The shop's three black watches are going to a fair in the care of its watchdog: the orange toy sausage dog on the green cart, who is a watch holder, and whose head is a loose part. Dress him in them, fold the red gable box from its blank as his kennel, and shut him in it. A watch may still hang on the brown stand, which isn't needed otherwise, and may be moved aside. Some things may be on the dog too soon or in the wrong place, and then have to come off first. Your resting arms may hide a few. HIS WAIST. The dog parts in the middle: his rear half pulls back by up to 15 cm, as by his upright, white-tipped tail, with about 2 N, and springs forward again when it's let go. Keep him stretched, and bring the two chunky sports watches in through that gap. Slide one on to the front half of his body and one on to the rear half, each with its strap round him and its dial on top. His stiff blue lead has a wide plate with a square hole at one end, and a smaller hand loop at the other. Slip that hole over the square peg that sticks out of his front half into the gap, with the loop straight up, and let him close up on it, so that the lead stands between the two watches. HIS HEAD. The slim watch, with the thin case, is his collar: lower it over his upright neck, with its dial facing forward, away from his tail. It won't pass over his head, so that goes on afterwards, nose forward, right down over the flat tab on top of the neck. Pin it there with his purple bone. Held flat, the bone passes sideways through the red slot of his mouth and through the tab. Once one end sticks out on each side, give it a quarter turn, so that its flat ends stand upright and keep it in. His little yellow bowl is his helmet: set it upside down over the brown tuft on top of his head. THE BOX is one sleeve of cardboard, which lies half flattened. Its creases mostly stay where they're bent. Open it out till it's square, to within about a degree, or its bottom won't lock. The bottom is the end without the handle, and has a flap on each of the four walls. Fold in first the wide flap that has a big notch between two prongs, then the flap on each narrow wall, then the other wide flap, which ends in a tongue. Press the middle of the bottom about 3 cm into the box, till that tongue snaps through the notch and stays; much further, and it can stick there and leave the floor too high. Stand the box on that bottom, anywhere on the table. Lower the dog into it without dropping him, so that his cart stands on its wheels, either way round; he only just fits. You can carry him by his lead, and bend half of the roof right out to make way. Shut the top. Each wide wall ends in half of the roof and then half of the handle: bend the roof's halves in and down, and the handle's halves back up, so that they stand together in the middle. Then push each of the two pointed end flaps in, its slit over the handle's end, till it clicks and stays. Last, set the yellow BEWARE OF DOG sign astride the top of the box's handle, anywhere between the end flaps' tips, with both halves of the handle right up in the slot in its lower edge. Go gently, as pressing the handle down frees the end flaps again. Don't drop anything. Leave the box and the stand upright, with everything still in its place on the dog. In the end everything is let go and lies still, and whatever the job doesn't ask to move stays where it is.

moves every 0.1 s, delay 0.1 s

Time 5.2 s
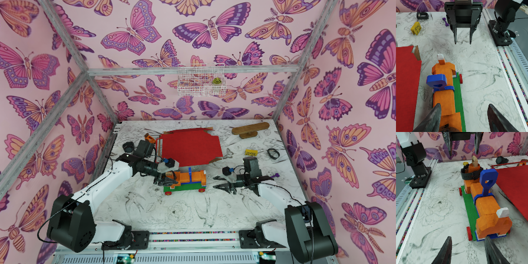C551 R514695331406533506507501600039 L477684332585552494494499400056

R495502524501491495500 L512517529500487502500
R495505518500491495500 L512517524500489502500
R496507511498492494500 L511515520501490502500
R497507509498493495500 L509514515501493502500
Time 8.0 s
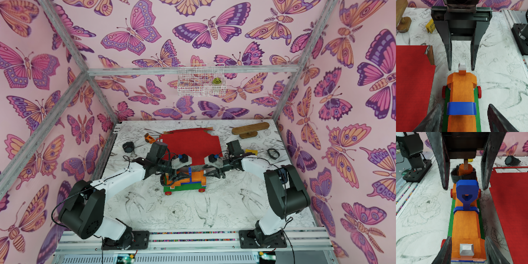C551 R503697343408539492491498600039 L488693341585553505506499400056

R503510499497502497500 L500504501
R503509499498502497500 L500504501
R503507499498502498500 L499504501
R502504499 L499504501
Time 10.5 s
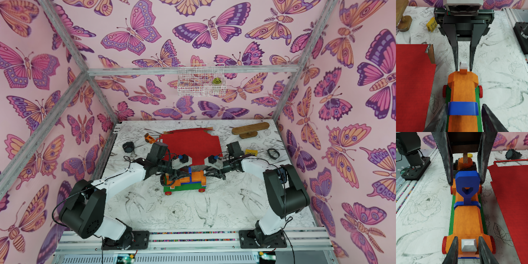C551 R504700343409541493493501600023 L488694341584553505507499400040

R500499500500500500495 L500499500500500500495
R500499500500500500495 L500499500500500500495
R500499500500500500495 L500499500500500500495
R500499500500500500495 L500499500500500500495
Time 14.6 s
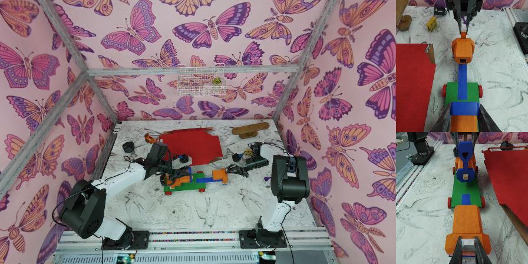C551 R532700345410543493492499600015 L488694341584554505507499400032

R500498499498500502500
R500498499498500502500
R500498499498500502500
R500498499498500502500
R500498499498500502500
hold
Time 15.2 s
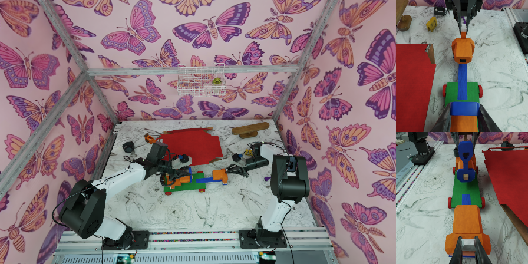C551 R532700345410543493491499600015 L488694341584554505507499400032

hold
hold
hold
hold
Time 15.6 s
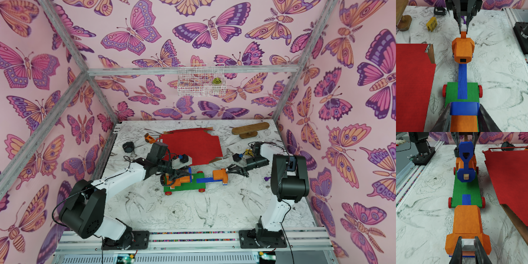C551 R532700345410542492491499600015 L488694341584554505507499400032

hold
hold
hold
L500500500500500500490
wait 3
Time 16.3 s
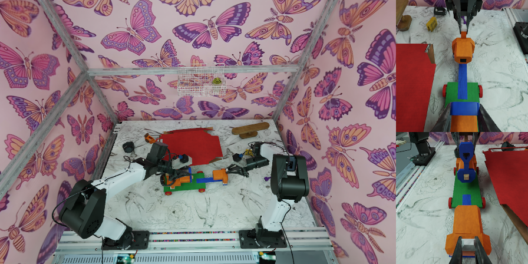C551 R532700345410542492491500600015 L488694341584554505507499400031

hold
L505500500
L510500501
L514500502
L518500502
L519494503
L519488504
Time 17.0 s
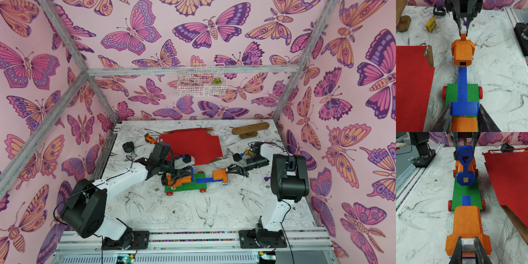C551 R532699345409541492492500600015 L492693341584555506507499400031

L516474504
R501503501 L513460504
R502504501 L503443505497497497490
R502506502503499497500 L495427507495493496490
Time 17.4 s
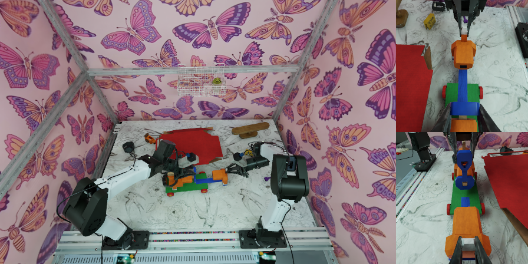C551 R531697345407537492493503600015 L494690341579560505510494401031

R503509502504498496500 L482420506487486497490
R504510502505498495500 L470417505481479498490
R505512502505497494500 L460429505476473499490
R506516502507496491500 L456439507473468498490
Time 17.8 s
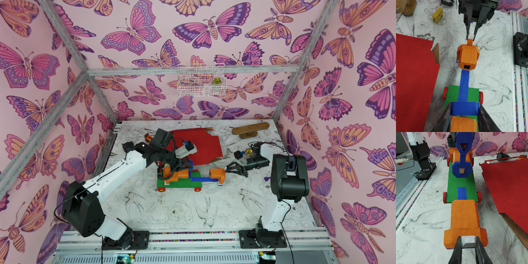C551 R530694345405532494496508600017 L487676343573568504525479406031

R507519502509495489509 L456454513472464498490
R508520503511494489500 L455465520471459498490
R509521503513494489509 L453477526470455500490
R514526503514494486500 L446488533468450503490
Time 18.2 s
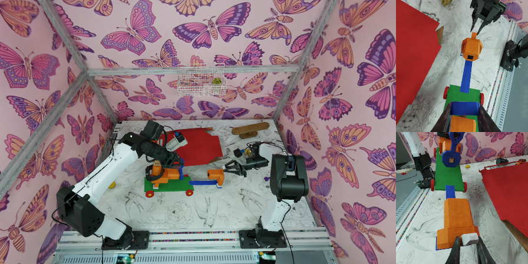C551 R527691345404526494497512599022 L479669341570571499543457421031

R517530503514494484509 L439496538467446506490
R518533502515493482500 L430504540466442510490
R518533500513493482500 L423509540466440513490
R510524499510494487500 L446512523469454508490
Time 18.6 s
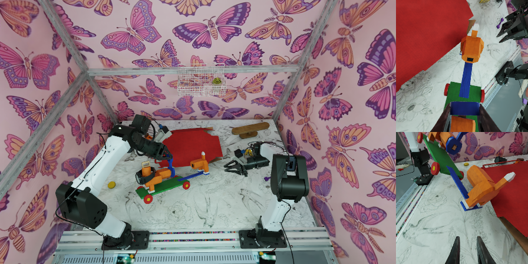C551 R530694345405532495497507600021 L457671353559580512579447468031

R507520499508495489500 L465513504466461502490
R505518499507495491500 L471510495464463497490
R505517499507495491500 L470508491465463496490
R504516499507495491500 L467507491466462496490
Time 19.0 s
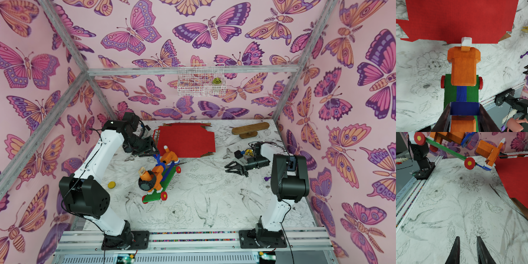C551 R530695345406534494496506600021 L444679357547588508587452514031

R504516499507495492500 L468512491466462496490
R504516499507495492500 L470516490466462496490
R505516499506496492500 L470526489465461496490
R504516499506496492500 L469534488464461495490
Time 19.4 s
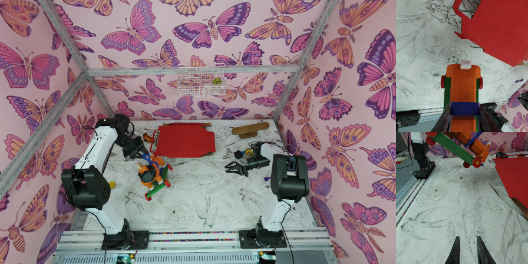C551 R531695345406534494496505600021 L430686360542591502575465555031

R504516499506496492500 L471547486465462495490
R504516499506496492500 L473560483466464494490
R504515499506496492500 L480564481469469494490
R504515499506496492500 L484562483473473494490
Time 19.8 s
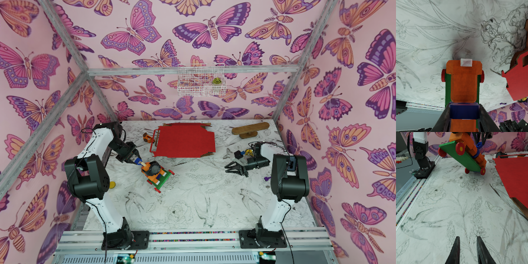C551 R531696345406535494495504600021 L418700360545589495548480586031

R504513500505496493500 L488572483476483497490
R504511500505496493500 L491584482478491500490
R504511499505496493500 L496586481481499503490
R503511499504497494500 L499590480483504505490
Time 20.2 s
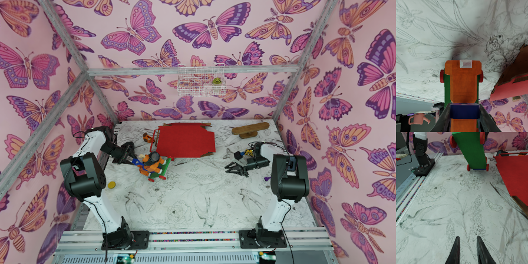C551 R531697345407536494495504600021 L414702361554584500525483595032

R503510500504497494500 L500590480484508507490
R503510500504497494500 L498592478484509508490
R503510500504497494500 L498589475483510509490
R504510500504497494500 L499586471482511509490
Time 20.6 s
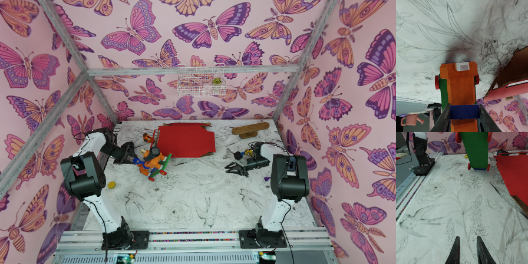C551 R531697345407536494495504600021 L414705364556583505521480596032

R504510500504497494500 L501583467480512508490
R503509500504497495500 L504580464479512508490
R502508500504497496500 L505578464479512508490
R502507500503498496500 L506577463479513508490
